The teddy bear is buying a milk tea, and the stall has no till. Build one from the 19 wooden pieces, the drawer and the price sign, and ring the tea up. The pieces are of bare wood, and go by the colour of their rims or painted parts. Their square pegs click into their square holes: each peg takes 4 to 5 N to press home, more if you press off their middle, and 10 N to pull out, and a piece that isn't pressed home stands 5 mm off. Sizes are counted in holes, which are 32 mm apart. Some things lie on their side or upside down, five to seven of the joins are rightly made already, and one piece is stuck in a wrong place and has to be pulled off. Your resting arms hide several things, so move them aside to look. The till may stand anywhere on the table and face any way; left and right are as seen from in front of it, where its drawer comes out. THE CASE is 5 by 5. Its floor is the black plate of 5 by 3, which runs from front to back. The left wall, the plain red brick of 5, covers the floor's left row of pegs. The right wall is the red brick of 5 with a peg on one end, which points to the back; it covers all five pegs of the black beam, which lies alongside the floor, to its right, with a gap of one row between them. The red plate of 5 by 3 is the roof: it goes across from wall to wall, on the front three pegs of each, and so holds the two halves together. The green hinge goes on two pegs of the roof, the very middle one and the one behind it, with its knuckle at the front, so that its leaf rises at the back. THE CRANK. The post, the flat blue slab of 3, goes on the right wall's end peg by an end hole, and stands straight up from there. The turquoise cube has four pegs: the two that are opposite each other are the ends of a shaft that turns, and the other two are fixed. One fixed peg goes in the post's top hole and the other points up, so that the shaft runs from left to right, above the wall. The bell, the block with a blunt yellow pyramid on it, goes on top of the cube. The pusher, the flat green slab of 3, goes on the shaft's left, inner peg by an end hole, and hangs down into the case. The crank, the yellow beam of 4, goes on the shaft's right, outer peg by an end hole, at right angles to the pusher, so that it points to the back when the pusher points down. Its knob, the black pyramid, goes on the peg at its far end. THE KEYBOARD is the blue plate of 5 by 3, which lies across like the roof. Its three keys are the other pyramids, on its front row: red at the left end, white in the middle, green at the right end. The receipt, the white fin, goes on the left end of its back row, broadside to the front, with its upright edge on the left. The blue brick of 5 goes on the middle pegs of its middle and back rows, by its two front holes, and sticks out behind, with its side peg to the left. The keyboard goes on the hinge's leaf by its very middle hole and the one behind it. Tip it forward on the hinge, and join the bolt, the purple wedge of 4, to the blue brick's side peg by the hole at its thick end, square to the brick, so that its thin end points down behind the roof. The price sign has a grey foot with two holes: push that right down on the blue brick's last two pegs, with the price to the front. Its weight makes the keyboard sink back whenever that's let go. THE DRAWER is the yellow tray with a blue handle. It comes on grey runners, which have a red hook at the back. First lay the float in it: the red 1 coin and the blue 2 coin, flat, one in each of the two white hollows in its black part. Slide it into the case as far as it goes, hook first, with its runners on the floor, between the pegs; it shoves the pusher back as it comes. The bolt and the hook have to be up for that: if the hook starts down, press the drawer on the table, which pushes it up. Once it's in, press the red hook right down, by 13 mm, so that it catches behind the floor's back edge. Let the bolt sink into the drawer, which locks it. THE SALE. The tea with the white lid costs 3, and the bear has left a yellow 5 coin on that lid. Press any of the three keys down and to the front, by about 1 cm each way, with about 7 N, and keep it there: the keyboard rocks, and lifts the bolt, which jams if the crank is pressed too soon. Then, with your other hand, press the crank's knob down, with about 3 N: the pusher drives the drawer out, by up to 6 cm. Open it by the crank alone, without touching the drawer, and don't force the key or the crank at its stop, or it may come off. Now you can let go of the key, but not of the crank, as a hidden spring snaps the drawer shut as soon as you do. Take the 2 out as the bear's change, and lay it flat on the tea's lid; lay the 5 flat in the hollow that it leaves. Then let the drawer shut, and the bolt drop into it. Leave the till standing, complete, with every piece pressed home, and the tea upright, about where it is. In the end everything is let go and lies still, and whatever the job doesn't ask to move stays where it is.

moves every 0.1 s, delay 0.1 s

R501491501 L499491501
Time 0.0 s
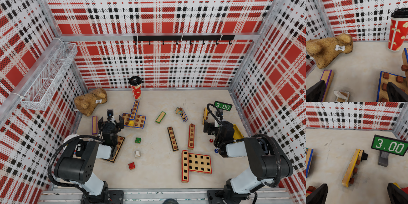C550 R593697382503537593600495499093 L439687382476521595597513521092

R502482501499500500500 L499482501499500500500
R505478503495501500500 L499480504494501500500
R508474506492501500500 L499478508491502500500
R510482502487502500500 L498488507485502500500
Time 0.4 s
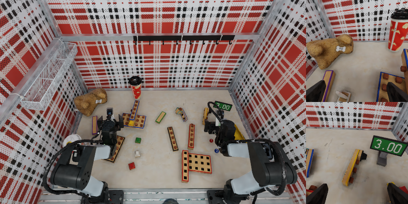C550 R594691383503540592600495499093 L439681383477523594597514521092

R510494495481501500500 L498501502480503500500
R510501486477501500500 L498508495476504500500
R510500482476501500500 L497507490475504499500
R509496476476501500500 L497503484475503498500
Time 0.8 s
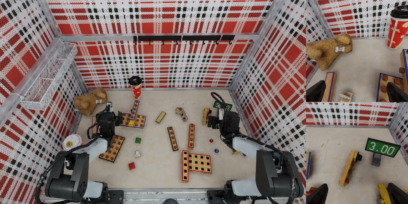C550 R598688383506554584600495497093 L439680385479540589597517515092

R508492471477500500500 L497500479476503497500
R507490464477500501500 L498499472475503496500
R507489459476500501500 L497498467475503496500
R505487454476500502500 L498496461475502495500
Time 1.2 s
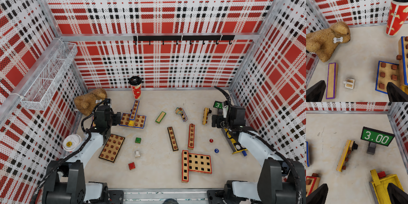C550 R600684377507568573600495496093 L438678381483556581598517509092

R504485450476500502500 L498494457475502494500
R501490459482499502500 L499497464481501495500
R500490457483499502500 L500496462482501495500
R499488455482499503500 L501494458482501495500
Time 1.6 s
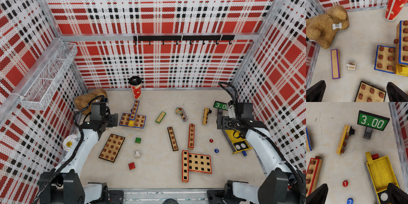C550 R602678366506580559600496495093 L437675372487572569599514504092

R499485459485500502500 L500490462484500495500
R498480458487500502500 L500484459485499495500
R496482455486499503500 L501485453484499494500
R497484458487500503500 L501487454484499494500
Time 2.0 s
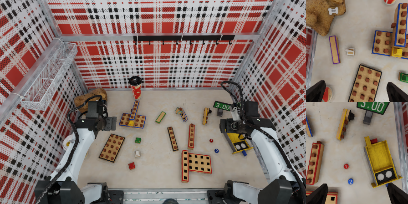C550 R602674355505588547600497494093 L438672362491581557599511501092

R497485461488500503500 L501487453485499494500
R496488463489499502500 L502488456486499495500
R496489467490499502500 L503490459487499495500
R496490473493499502500 L502491466490499496500
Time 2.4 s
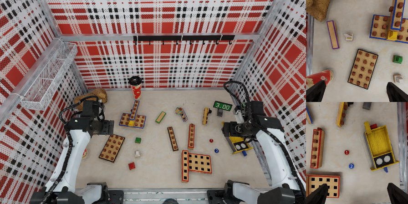C550 R602670345503593537600499493093 L438668350495589545600506499092

R497492482496499501500 L501492471491498496500
R498494488 L501492474493498497500
R498494493 L501491478494498497500
R499494495 L501491480496498497500
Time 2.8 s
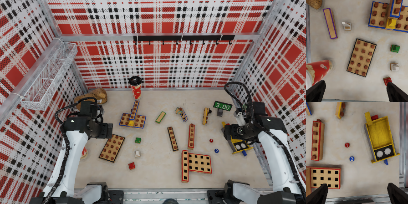C550 R602670341503594533600500493093 L439667344497592539600504499092

R499493496 L501491482496498498500
R499493496 L501491483497498498500
R499493497 L501491484497499498500
R499493497 L501491485497499498500
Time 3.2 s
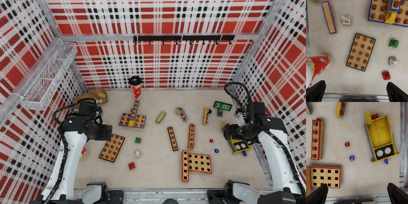C550 R602670341502595532600500493093 L439666341498594535600502500092

R499493497 L501492487498499498500
R499493497 L500493490
R499493497 L500494492
R499494497 L500494493
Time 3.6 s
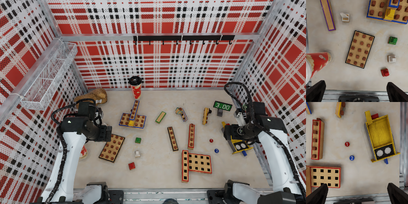C550 R601669341502595533600500493093 L439665339499594534600501500092

R499496498 L500494494
R500498499 L500494494
R500500499 L500494494
L500494495
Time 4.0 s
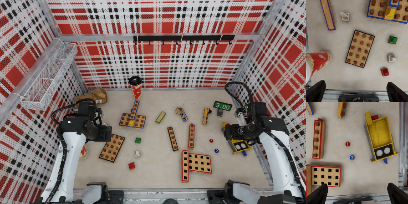C550 R601668340502594534600500494093 L439665339499594533600501500092

L499495495
L499497497
L499499498
hold
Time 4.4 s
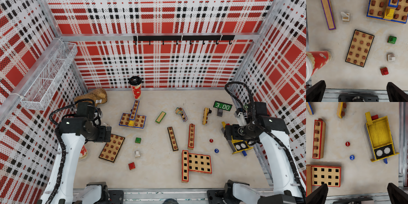C550 R601668340502594533600500494093 L439664338499594534600501500092

hold
hold
hold
hold
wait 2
